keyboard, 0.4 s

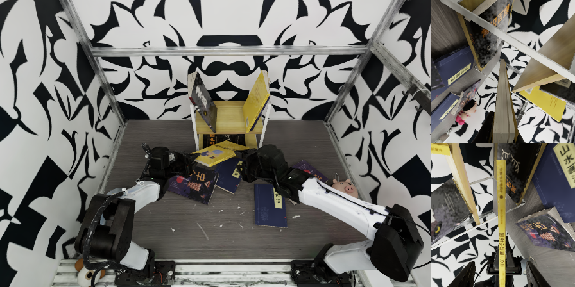R 86 670 455, -56 49 67, 12 84 -52, 54. L -71 729 509, 70 30 64, -12 -84 52, 9. Camera 891, 0 78 62, 100 0 0

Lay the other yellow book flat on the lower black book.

R> a12 f10 w16 q2 x1 L> x9
